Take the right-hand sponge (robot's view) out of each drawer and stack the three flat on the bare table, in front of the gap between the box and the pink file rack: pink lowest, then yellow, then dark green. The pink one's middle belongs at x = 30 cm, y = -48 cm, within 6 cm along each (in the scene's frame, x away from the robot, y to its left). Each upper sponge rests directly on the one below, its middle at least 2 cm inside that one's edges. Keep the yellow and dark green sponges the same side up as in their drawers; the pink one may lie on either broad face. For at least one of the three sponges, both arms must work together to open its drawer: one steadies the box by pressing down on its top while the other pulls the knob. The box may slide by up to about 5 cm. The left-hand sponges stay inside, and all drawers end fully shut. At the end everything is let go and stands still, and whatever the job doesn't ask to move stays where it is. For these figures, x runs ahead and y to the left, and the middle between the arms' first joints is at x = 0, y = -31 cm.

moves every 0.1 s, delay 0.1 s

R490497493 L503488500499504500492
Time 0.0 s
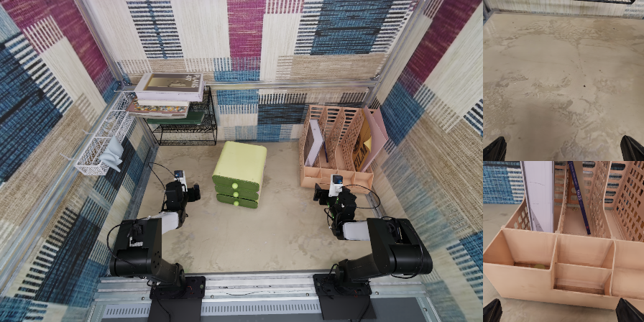C551 R595700378506529596600498494095 L433704379495551586600497508094

R479495485 L505476501497509501492
R463490473500500500493 L510454503496516502482
R455486465500502501493 L512434507497522502486
R454487460500505501492 L515430504495526503479
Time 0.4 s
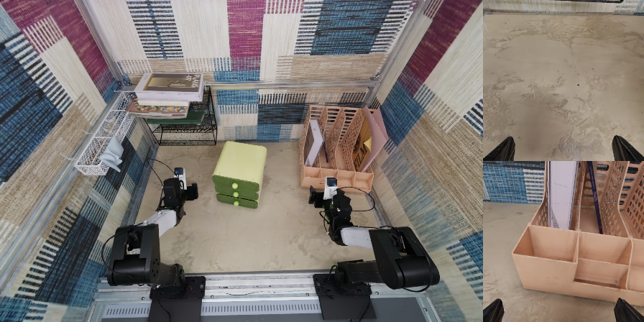C551 R582696372500527596600497501088 L434694381503553585600498498073

R458492458498508500500 L519438497491528503486
R463498457495510499493 L523449492488529503479
R467498457495512498495 L525452489487530503486
R468492460497514498493 L531457490487530502481
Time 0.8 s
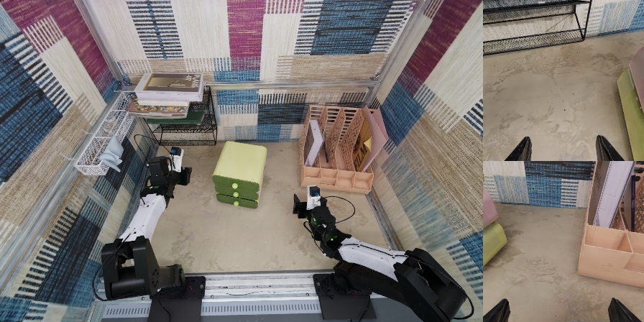C551 R560693358494528596600497507080 L437670384521556580596502473046

R467484462500515499495 L535464491487530502488
R466482464501515499493 L546477492488531501484
R466484465501514499495 L554484493489531501490
R463484471502513498492 L567493495492531500487
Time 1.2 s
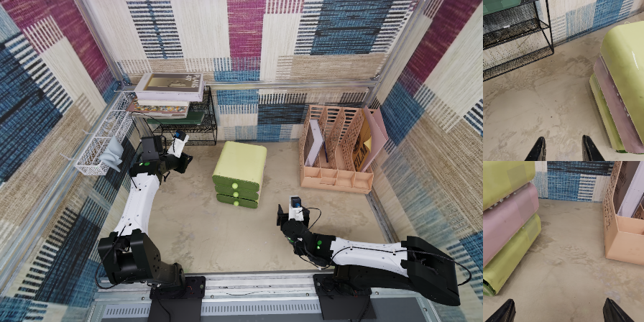C551 R541689345496531595600498505071 L447658387539563567586501449025

R460484476502511498494 L571497498494530500492
R456484486502509499492 L573501501496528500489
R454484493502507499494 L572501505498526499493
R451485505502505499492 L570500507500525499492
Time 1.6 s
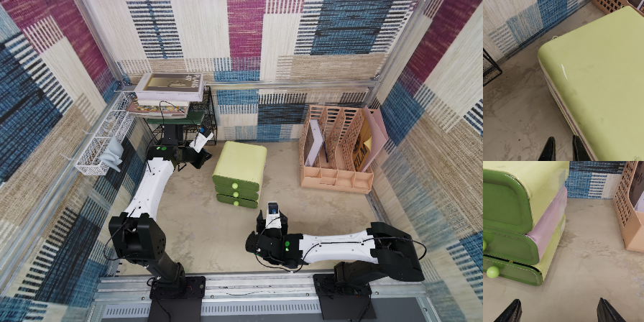C551 R521685339500533595600499501061 L470659389556567549567498426011

R447485513501503498494 L569499508501524499500
R444486519501501498492 L560497507501521498493
R442486523500499498494 L551496505501519498500
R449490523499499497494 L530495500500512498500
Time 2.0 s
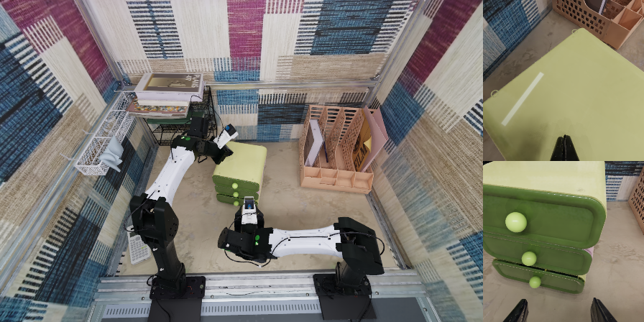C551 R502681342500533595600501500052 L488661393564567537552498414000

R456493522498498496500 L515494497500508498500
R474496513498499496500 L505494494500505499500
R490499507499499495500 L504493496501504498500
R501501503499500494500 L504493497501503498500
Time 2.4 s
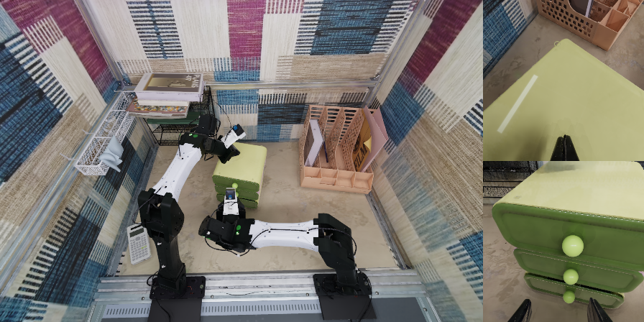C551 R488679348498534594600503501048 L494662393566567533546498411000

R503501502500500494500 L504493498501503498500
R503501502500500495500 L503493498
R502500503500501496500 L502495499
R502500503500501497500
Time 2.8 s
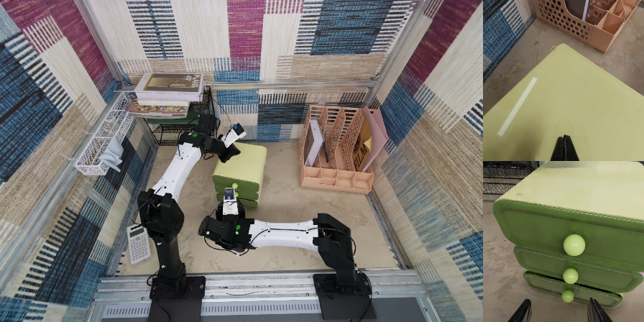C551 R488679348498535594600500502048 L494660392568566532544498410000

R501500503
hold
L500502501
hold
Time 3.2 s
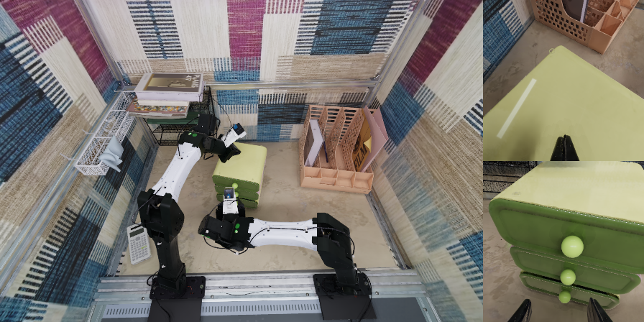C551 R489680349499535594600498502048 L495659392569565531543498410000

hold
hold
hold
hold
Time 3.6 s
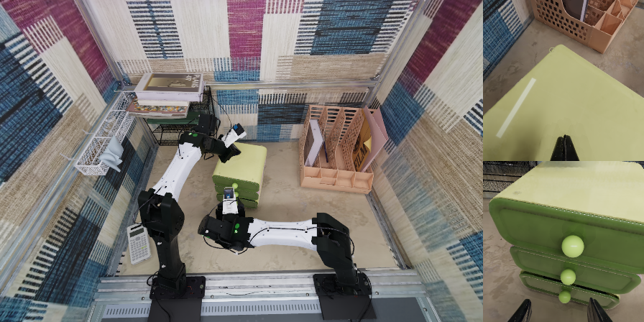C551 R489680349499535594600498502048 L495660392569566531543498410000

hold
R502499512501497500500 L498507499
R504500524501495500500 L497515497
R507500533501494501500 L498520497
R506494536500493503500 L498517497
R500484528501493506500 L498505499505499499500
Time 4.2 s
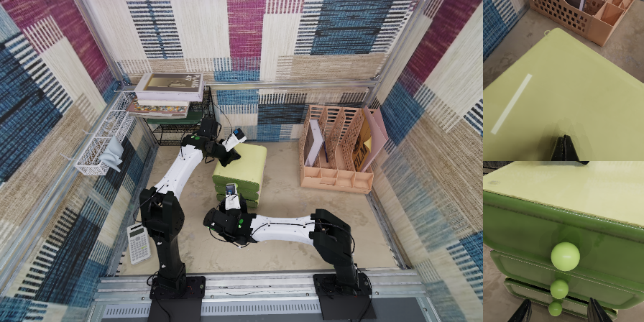C551 R493685359501536593600492503048 L495667392568567529543495410000

R497481520501494507500 L498507499504499500500
R495484509501494507500 L497511498
R496487503500495506500 L497515498
R499488501500497506500 L496515496
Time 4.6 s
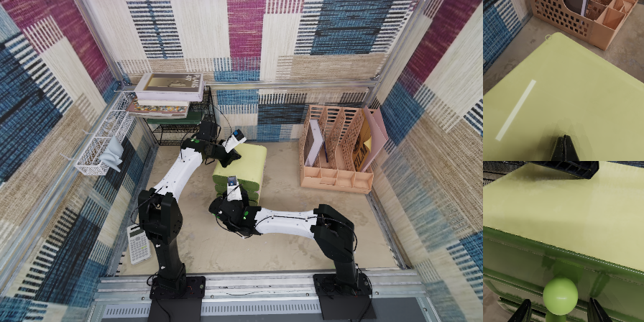C551 R492683363496535594600493506048 L495667392570564532543499410000

R501488501500498506500 L496515496497499502500
R501488501500498506500 L495515495496499502500
R501488501501498506500 L495515495496499503500
R501488501501499505500 L495515495496499503500
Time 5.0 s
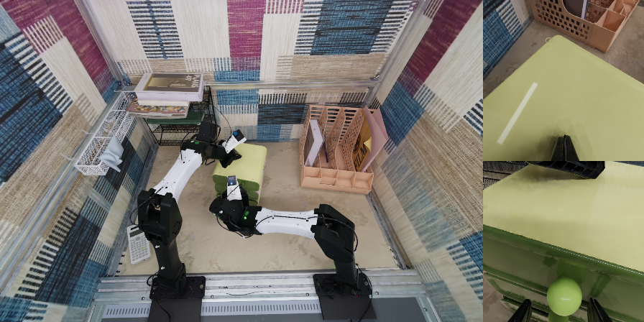C551 R491683363495536593600495508048 L495667392570563533542500409000

R501490501501500504500 L495515495496499503500
R501494501 L495514495496498503500
R501498501 L495514495495498503500
L495514495495498503500
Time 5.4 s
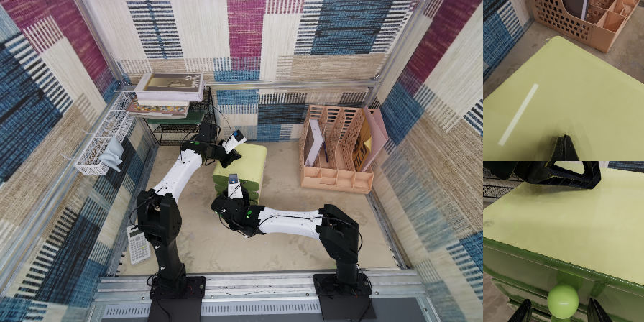C551 R491680363492535593600498509048 L495667392571562534542501409000

L496513496495498503500
L496513495495499502500
L496512495495499502500
L496512496494499503500
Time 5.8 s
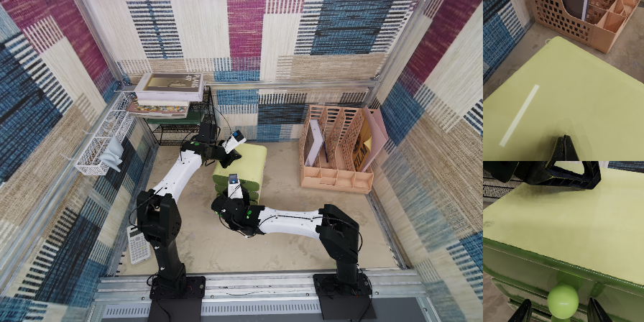C551 R491680363492535593600498509048 L495667392571562534542502409000

L496512495494499503500
L496512495494499503500
L497512495494499503500
L496512495494499502500
L497512495494499502500
L497512495494499503500
L497512495494499503500
R502500502500500500483 L496512496494499502500
R502499504500500500483 L496512496494499502500
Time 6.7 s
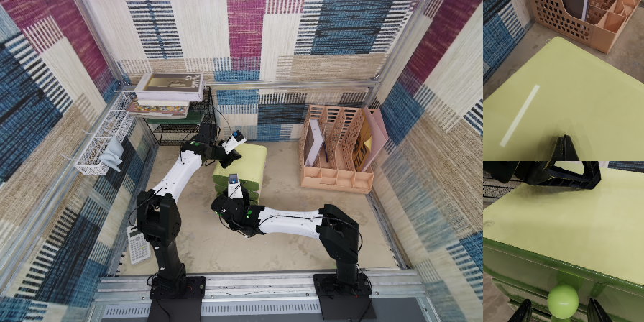C551 R491680364492535593600499509040 L495667392571562534542502409000

R502499503500500499491 L497512495494499502500
L497512495494499503500
R500500501500500499479 L497512496494499502500
R500500501500500499479 L497512495494499502500
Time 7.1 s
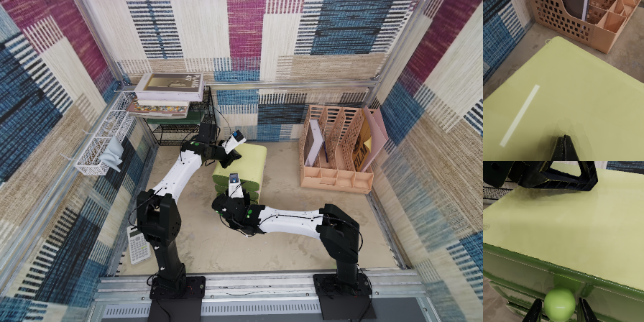C551 R492680364493535593600499508023 L495667392571562534542502409000

R500500501500500499487 L497512496495499502500
R500500501500500499488 L497512496495499502500
R500500500500500499488 L497512496495499502500
R498500492 L497512496495499502500
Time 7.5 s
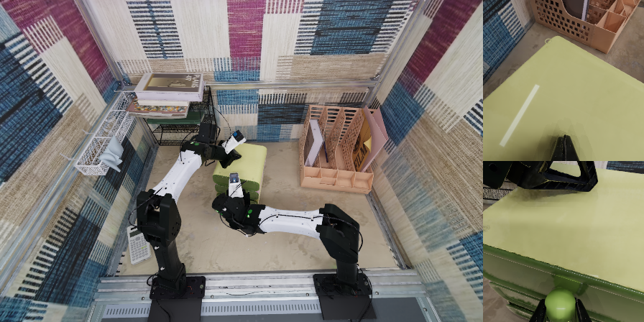C551 R492680364493535593600499508023 L495667392571562534542502409000

R496500483 L497512496495499502500
R493500465 L497512496495499502500
R489500448 L497512496495499502500
R487500434 L497512496495499502500
R486500429 L497512496495499502500
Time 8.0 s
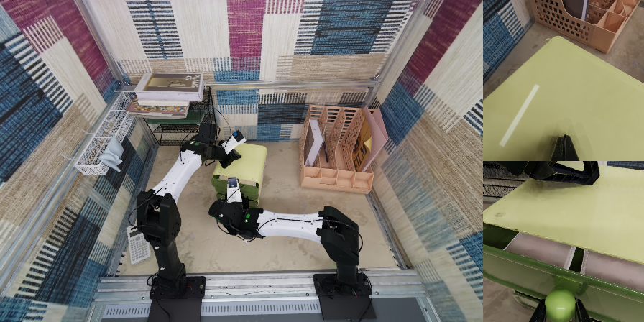C551 R490680357493535593600499508023 L495667392571562534542501409000

R487500433 L497512496495499502500
R488500438 L497512496495499503500
R491500450 L497512496495499502500
R493500459 L497512496495499502500
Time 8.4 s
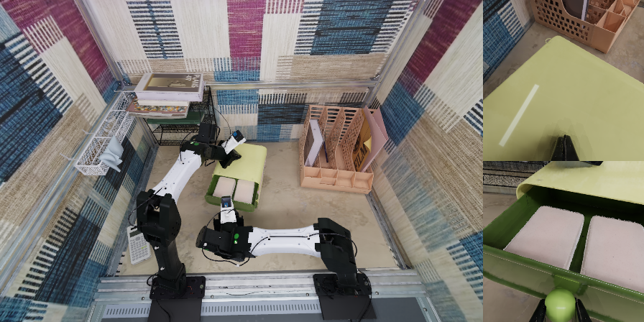C551 R485680337493536593600499508023 L495667392571562534542501409000

R497500473 L498512496495499502500
R499500482 L498512497495499502500
R500500488 L497512497495499502500
R500500490 L497512497495499503500
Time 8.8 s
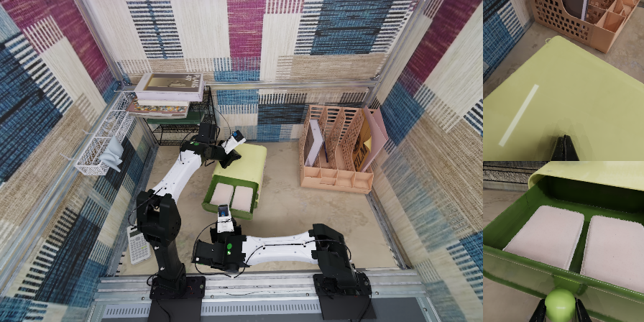C551 R484680333493537593600499508023 L495667392571562534542501409000

R499499491 L498512497495499503500
R499499491 L498512497495499503500
R500499493 L497512497495499503500
R501500496503500499490 L497512497495499503500
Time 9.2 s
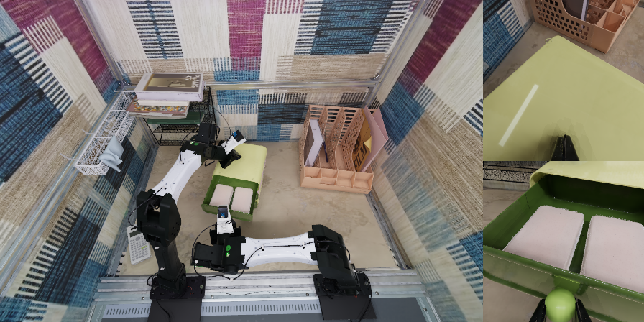C551 R484680331493537593600499508023 L495667392571562534542501409000

R501500498503500499490 L498512497495499502500
R501500500503501499490 L498512497496499502500
L498512497496499502500
L498512497496499502500
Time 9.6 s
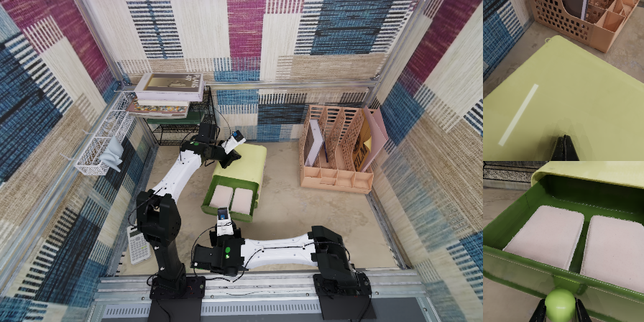C551 R484680330493536593600499508023 L495667392571562534542501409000

L498512497496499502500
R501500502 L498512497496499502500
R501500502 L498512497496499502500
R501500502 L498512497496499502500
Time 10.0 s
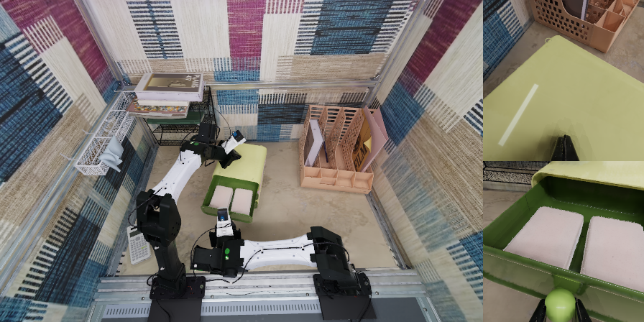C551 R484680330493535593600499508023 L495667392571562534542501409000

R501500502 L498512497496499502500
R501500502 L498512497496499502500
L498512497496499502500
L498512497496499502500
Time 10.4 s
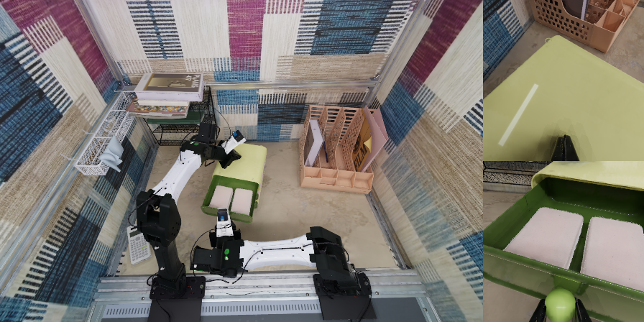C551 R484680330493535594600499507023 L495667392571562534542501409000

R500500500500499499515 L498512497496499502500
R500500500500499499515 L498512497496499502500
R500500500499499499511 L498512497496499502500
R498507497495498499500 L498512497496499502500
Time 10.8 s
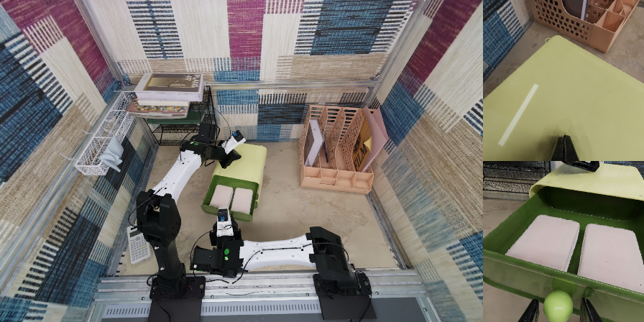C551 R485677331495529596600499505036 L495667392571562534542501409000

R497509496493497499500 L498512497496499502500
R497509496493497499500 L498512497496499502500
R496506492489497499500 L498512497496499502500
R494502486485498499500 L498512497496499502500
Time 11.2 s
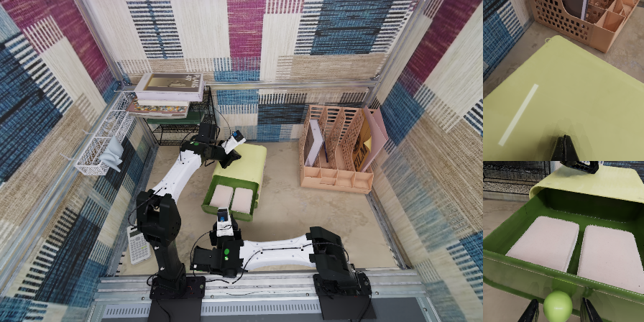C551 R484678330495531595600498506036 L495667392571562534542501409000

R495490481480498499508 L498512497496499502500
R498484477476498499508 L498512497496499502500
R512476481475495495515 L498512497496499502500
R524470486476492493511 L498512497496499502500
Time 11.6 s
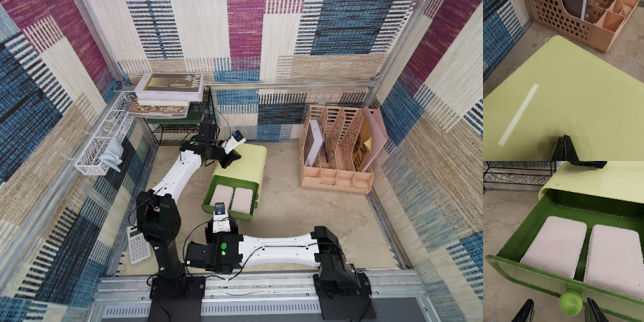C551 R482668327491546588600503508049 L495667392571562534542501409000

R533476507478495492513 L498512497496499502500
R536475526479499495508 L498512497496499502500
R535484546482505497509 L498512497496499502500
R531497553483507497505 L498512497496499502500
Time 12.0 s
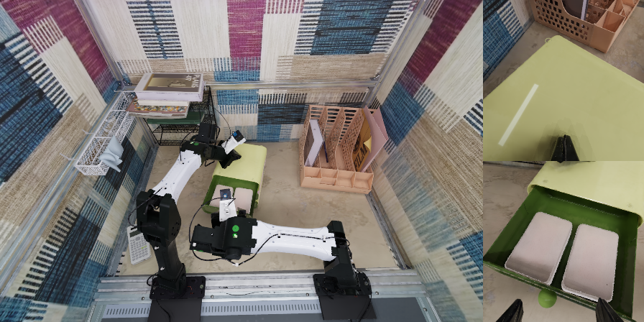C551 R491661335495561579600499507064 L495667392571562534542501409000

R525511548483508497508 L498512497496499502500
R519517542483508498505 L498512497496499502500
R509531527484510499509 L498512497496499502500
R504544513483511499507 L498512497496499502500
